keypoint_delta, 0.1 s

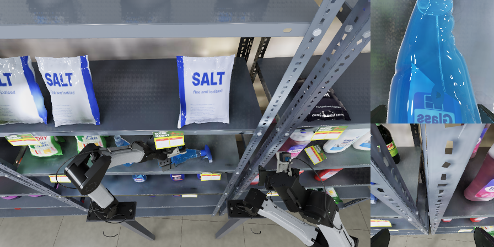R 328 764 301, -1 54 84, 100 -1 2, 92. L -69 953 434, 49 84 23, 20 15 -97, 92. Camera 1358, -1 83 55, 100 1 0

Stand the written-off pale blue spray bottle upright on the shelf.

R500500500 L498506495496501499495504499
